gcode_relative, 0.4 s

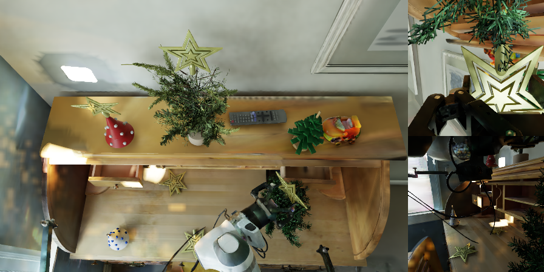R 584 -118 433, 71 -69 -11, 70 72 0, 68. Camera 295 53 1413, 40 12 -91, 20 -98 -4

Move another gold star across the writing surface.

G91 G1 X-0.4 Y0.1 Z-0.8 A0.5 B0.5 C0.1 S82.8
